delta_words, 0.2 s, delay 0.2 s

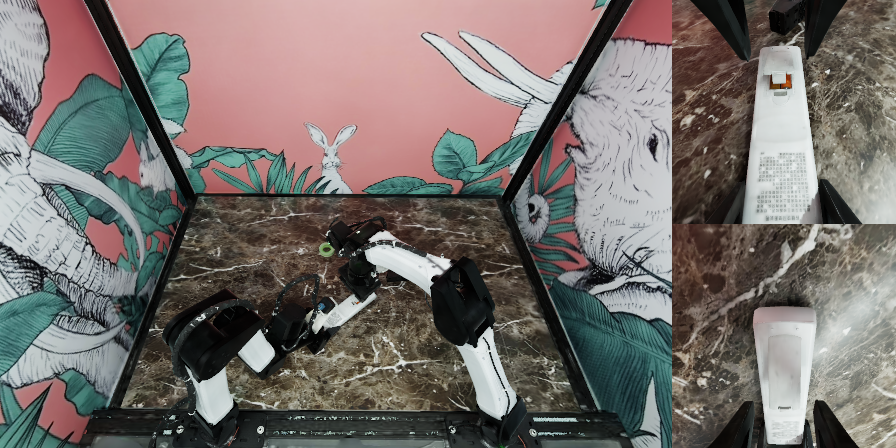R 57 839 442, -1 100 0, 62 1 -78, 41. L -17 888 379, 65 53 54, 63 2 -78, 48. Camera 903, 0 77 63, 100 0 0

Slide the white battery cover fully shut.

R right 1 down 1 near 1 tipaway 0 close 9 L left 4 down 7 near 2 tipnear 2 ccw 1 tipleft 1 close 44
